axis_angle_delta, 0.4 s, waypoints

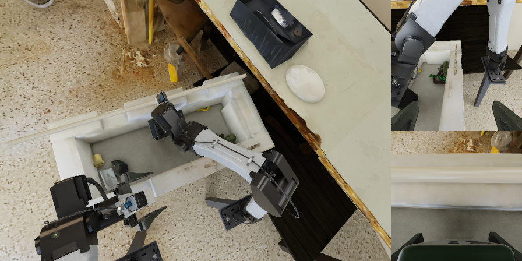R 436 -41 266, 59 5 -81, 3 -100 -4, 82. L 200 72 443, 2 -95 -32, -100 -2 -1, 91. Camera 203 69 993, 20 -28 -94, -38 -91 19

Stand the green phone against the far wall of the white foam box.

right position: 0.2 -1.2 -0.5; rotation: -0.84 -0.11 -0.53 3.3; gripper: 7.0
left rotation: 0.03 -0.94 -0.33 0.2; gripper: 9.2
